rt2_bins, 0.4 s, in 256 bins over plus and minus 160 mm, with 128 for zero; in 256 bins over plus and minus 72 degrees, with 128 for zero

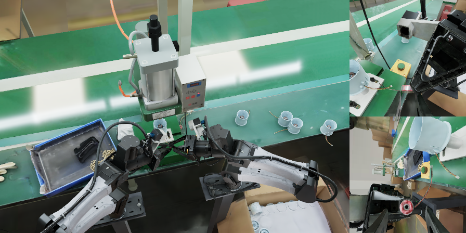R 117 -25 194, 44 85 -29, 5 -34 -94, 50. L 121 2 191, 32 -88 -36, -93 -37 6, 18. Camera -453 118 1215, 56 -14 -82, -25 -97 0

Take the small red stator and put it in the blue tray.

0 121 115 131 127 128 129 121 128 129 127 128 128 128 255
